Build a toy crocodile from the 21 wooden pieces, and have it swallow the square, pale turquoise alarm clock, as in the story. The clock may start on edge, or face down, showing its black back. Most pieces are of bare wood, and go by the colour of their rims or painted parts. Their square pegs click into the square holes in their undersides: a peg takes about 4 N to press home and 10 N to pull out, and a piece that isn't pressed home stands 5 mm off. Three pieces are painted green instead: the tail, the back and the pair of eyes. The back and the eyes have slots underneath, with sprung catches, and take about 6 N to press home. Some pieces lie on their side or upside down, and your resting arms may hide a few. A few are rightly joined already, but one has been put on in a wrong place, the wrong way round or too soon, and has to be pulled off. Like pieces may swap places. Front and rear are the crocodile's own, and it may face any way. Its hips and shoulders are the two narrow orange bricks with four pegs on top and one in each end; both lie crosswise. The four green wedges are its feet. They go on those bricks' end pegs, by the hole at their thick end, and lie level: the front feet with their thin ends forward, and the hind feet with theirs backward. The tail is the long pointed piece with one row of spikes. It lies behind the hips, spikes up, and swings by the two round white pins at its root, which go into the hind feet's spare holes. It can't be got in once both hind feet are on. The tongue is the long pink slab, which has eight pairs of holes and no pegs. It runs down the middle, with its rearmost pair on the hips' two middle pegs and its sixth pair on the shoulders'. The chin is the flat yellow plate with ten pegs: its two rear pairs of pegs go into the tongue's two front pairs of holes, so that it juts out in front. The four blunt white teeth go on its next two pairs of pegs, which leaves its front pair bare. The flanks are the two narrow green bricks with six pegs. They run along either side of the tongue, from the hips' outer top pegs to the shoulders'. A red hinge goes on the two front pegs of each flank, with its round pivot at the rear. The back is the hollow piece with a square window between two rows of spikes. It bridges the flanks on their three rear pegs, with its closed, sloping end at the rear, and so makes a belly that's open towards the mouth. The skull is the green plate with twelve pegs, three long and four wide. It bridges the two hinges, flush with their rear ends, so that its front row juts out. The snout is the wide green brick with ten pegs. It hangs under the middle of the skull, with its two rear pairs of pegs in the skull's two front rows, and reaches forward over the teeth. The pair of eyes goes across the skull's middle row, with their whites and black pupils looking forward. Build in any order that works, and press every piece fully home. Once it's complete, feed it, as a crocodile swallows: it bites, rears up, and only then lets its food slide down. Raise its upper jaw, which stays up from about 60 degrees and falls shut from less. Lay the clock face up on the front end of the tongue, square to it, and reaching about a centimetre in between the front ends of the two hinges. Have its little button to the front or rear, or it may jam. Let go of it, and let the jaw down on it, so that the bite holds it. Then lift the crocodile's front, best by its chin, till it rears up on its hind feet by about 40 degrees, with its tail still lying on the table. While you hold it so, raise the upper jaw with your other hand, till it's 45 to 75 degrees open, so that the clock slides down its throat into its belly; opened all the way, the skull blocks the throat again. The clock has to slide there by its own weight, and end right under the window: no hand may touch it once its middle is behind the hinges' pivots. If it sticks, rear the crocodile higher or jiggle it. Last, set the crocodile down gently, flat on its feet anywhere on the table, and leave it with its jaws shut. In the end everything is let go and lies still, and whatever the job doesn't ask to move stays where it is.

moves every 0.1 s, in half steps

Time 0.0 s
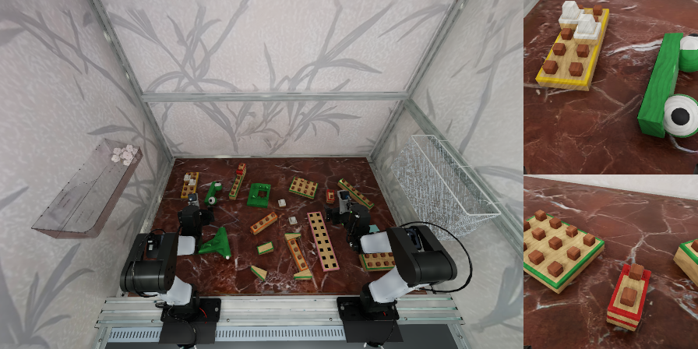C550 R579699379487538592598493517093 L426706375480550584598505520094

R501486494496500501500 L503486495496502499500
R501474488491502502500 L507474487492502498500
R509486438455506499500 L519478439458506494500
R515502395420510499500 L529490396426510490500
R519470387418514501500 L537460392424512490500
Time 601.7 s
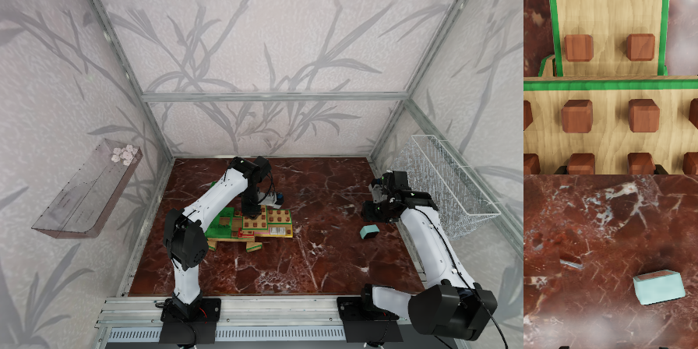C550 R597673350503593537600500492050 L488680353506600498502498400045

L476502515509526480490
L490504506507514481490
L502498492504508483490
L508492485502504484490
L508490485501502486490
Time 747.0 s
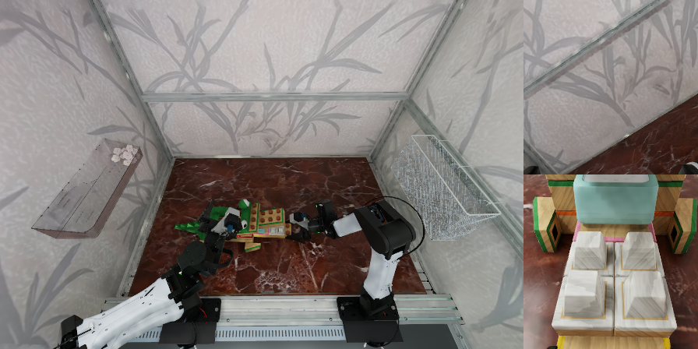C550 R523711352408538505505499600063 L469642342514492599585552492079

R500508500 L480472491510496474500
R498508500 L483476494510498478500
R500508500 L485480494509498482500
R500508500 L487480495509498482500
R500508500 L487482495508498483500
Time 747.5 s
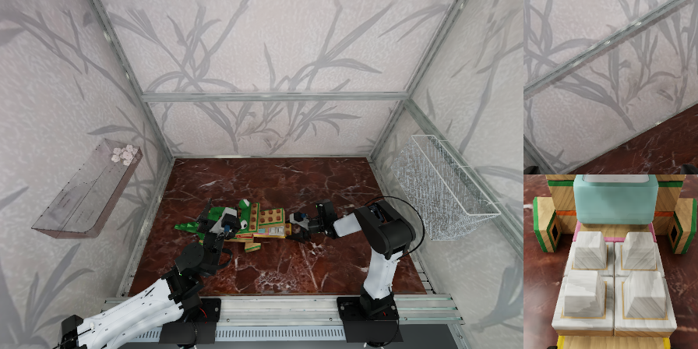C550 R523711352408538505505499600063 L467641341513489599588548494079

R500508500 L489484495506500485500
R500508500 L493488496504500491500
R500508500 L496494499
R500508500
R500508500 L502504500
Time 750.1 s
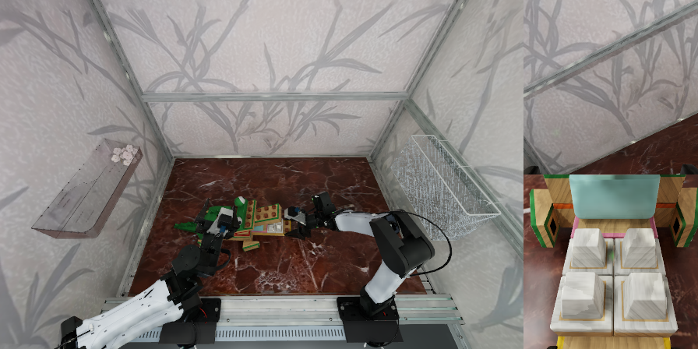C550 R521701351416554504507503600063 L467639341512486598590543495079

R470368497495500505500
R463360499496500507500
R457354500500500508500
R450348502503498511500
R446344503505498514500
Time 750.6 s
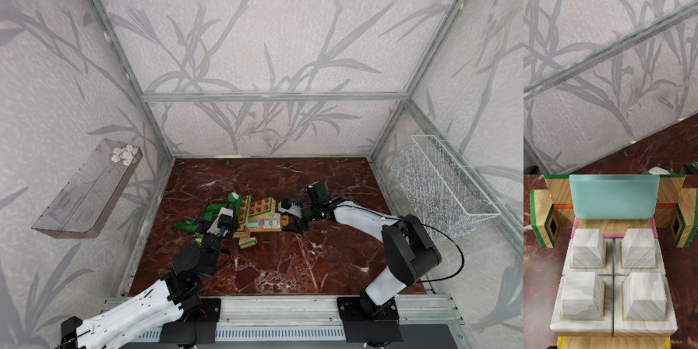C550 R517690351422563503509506599063 L467639341512486598590543495079

R442340502506498516500
R438336501508496518500
R432334502509496521500
R428334501511496523500
R423340502510494525500
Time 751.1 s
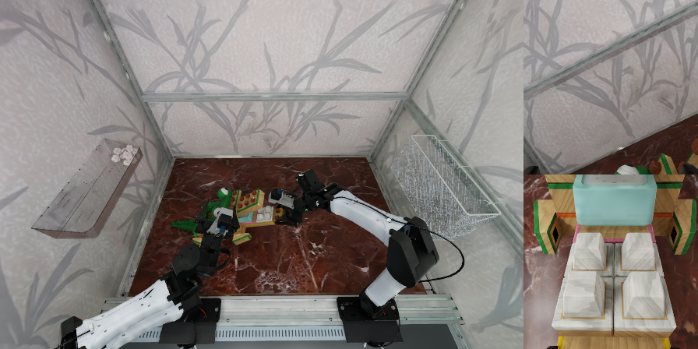C550 R509677352427569504510506599063 L467639341512486598590543495079

R419346505510494525500
R420354505510492527500
R421360503511492530500
R432370502513490532500
R436376501514490534500
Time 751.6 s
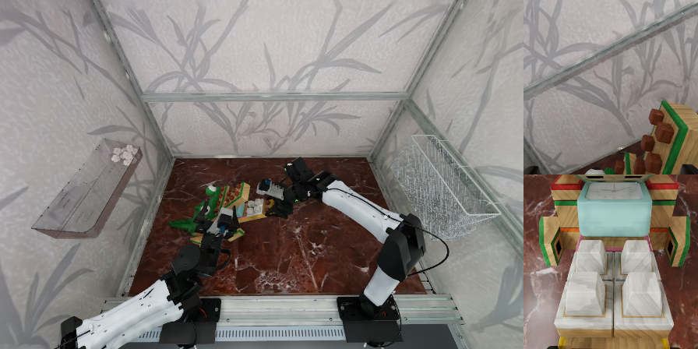C550 R501665353429570504509504599063 L467639341512486598590543495079

R446390501514490536500
R455400499512490534500
R459408500512490534500
R461408499510490533500
R461410499510490533500
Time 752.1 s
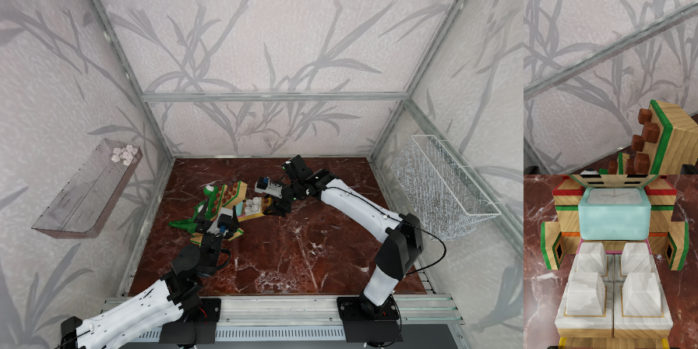C550 R499663353428570504509503600063 L467639341512486598590543495079

R461410499510490533500
R463414499510492533500
R469424499509492531500
R480436499508492527500
R488448497505494520500
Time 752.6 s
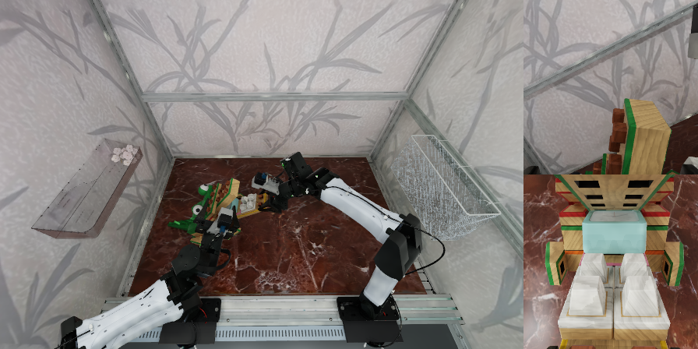C550 R495657354422562505507501600063 L467639341512486598590543495079

R495460495505494514500
R500470490504496509500
R502476490503496505500
R505480489
R507482489
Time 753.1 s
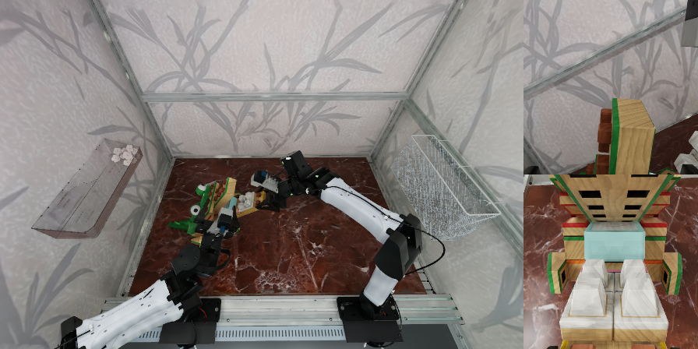C550 R493655354420559504506500600063 L467639341512486598590543495079

R507486489
R506488491
R506492493
R503496495
hold
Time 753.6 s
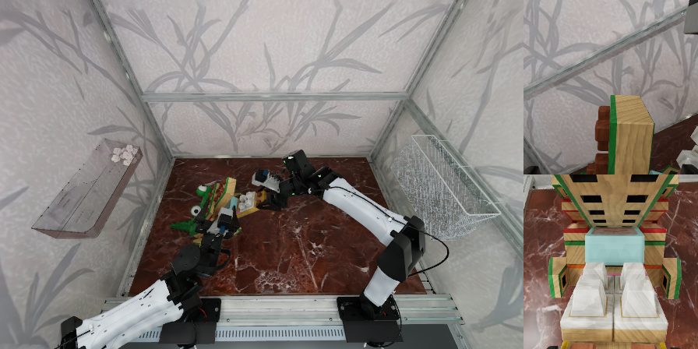C550 R494652353419558505506500600063 L467639341512486598590543495079

R500504498
R500504500
R500504500
R500504500
R500506500
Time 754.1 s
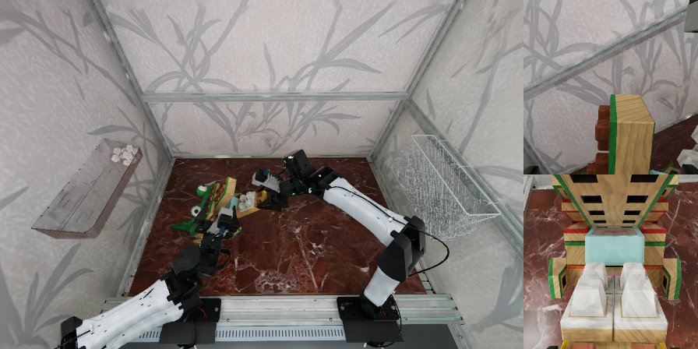C550 R494652353419558504505500600063 L467639341512486598590543495079

R500506500
R500506500
R500506500
R500506500
R500506502 L509498506502504499500
R500506502 L515494514502508499500
R500506502 L520496529504506501500
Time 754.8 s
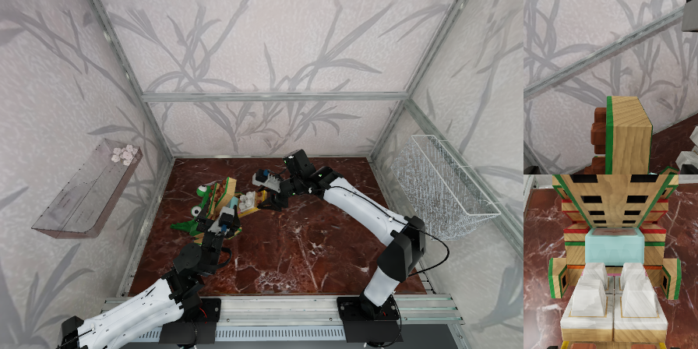C550 R494652353419558504505499600063 L468639342513486598589545494079

R501506502 L522496538503506503500
R501506502 L519496540
R501506502 L514492536502504499500
R500506502 L507484531503504495500
R500506502 L503480530504502493500
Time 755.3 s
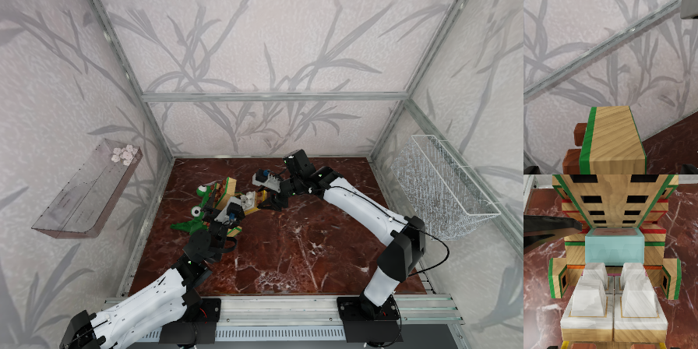C550 R494652353419558504504499600063 L470641351513488598587549494079

R500506502 L500486525502500492500
R501506502 L497492520499498494500
R501506502 L498494510501500494500
R500506502 L495492503502500492500
R500506502 L498494500502500492500
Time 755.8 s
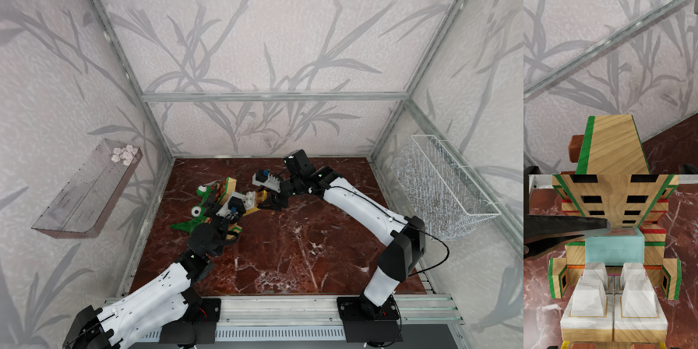C550 R494652353419558504504499600063 L470641354513489599587550494079

R500504502 L498494500501500494500
R501504502 L498494500501500494500
R500504502 L499494498501500494500
R500504502 L498494500501500494500
R500504502 L498494500
R501504502 L498496500
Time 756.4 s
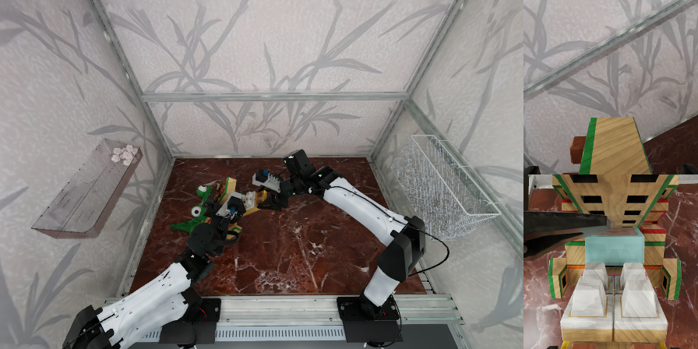C550 R494652353419558504504499600063 L470640354512489599588548494079

R500504502
R500504502
R500504502
R501504502
R500504502 L498500500500500500495
R500504502 L498500500500500500495
R500504500 L498500500500500500492
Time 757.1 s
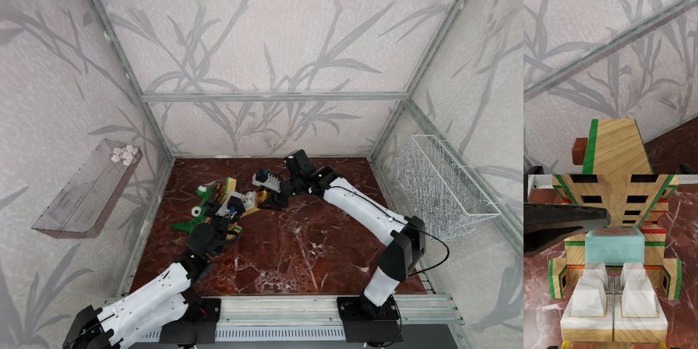C550 R494652353419558504504499600063 L470640354512488599588547494074

R501504502 L498500500500500500492
R500504502 L500502500500500500492
R500504502 L500502500500500500492
L500502500500500502492
R501504502 L500502500500500502492
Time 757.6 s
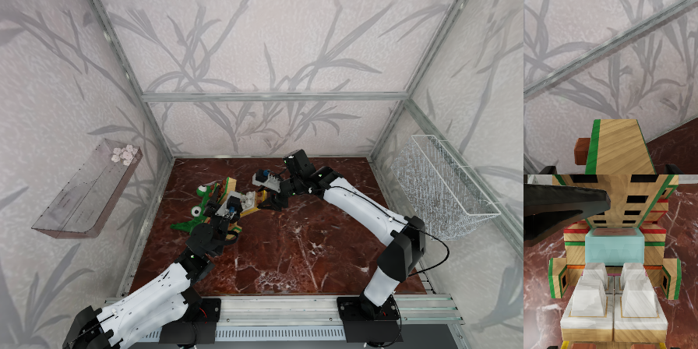C550 R494652353419558504504499600063 L470640354512488599588547495059

R501504502 L500502500500500500492
L500502500500500502492
L500502500500500502492
L500502500500500502492
L502502500500500502492
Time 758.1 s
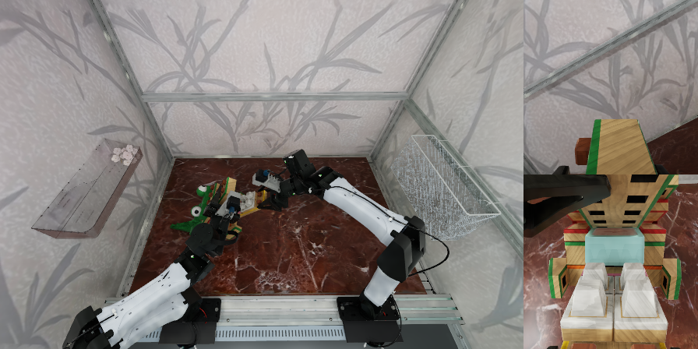C550 R494652353419558504504499600063 L470640354512488599588547495045

L502502500500500500492
L502504500500502502492
L502504499500502502495
L504504499500502502495
L504504499500502502506
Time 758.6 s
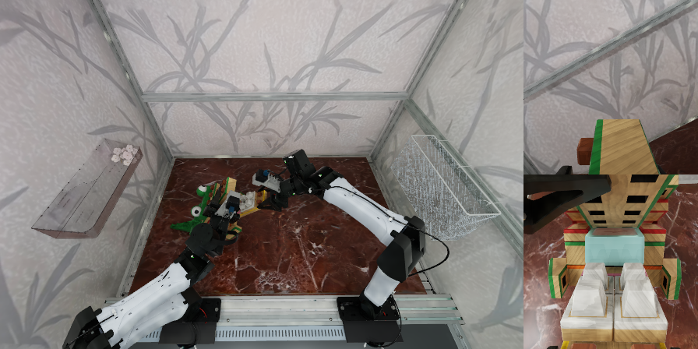C550 R494652353419558504504499600063 L470640354512488599588547495043

L502504499
L502504500
L502504500
L502504499
L502504499
L502504500
L502504500
L502504499
L502504499
L502504499
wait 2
L492498500499500494500
L481494502499500485500
L465490502494506464500
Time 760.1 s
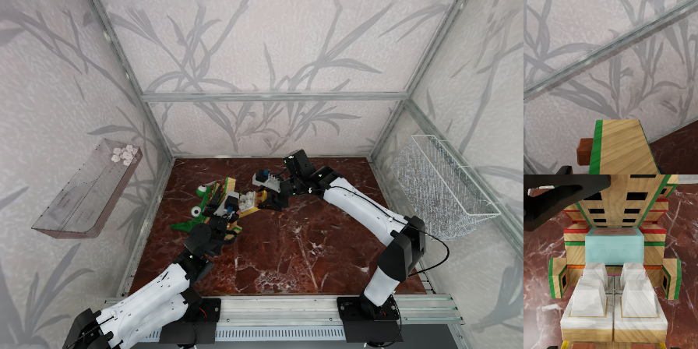C550 R494652353419558504504499600063 L469639354513487598590544494043

L452486505489510444500
L439490504485514426500
L441498506481520417500
L438502508483516424500
L438504508484514430500
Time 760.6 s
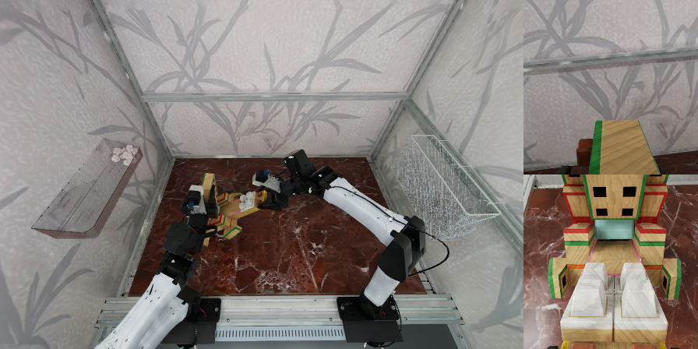C550 R494652353419558504504499600063 L452634355507483598600504494043

L449504506489506450500
L454500503493498468500
L474498504496498483500
L487498503497498489500
L493498502498498493500
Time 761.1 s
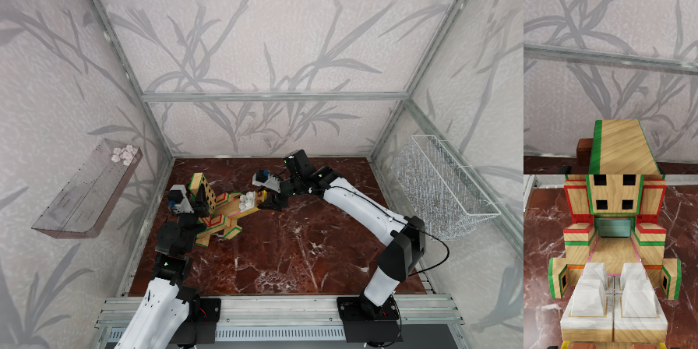C550 R494652353419558504504499600063 L445635355504484599599488493043

L495496503497498495500
L495496503497498495500
L495496503497498495500
L495496503
L496496501
L496496501
